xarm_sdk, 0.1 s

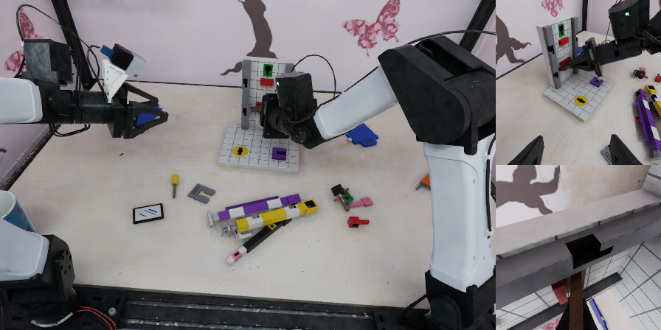R 481 -12 92, 83 38 -41, -45 3 -89, 7. L 320 202 191, 51 -80 -31, -85 -53 0, 60. Camera -193 5 543, 72 2 -69, 5 -100 3
right.set_servo_cartesian([480.9, -12.5, 92.5, -114.4, 11.3, -70.7])
right.set_gripper_position(62)
left.set_servo_cartesian([319.9, 201.7, 190.9, -179.9, -71.9, -57.9])
left.set_gripper_position(548)

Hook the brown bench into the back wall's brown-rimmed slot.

right.set_servo_cartesian([484.5, -11.2, 103.9, -105.3, 8.5, -67.2])
right.set_gripper_position(43)
left.set_servo_cartesian([319.8, 201.6, 191.0, -179.7, -72.0, -58.1])
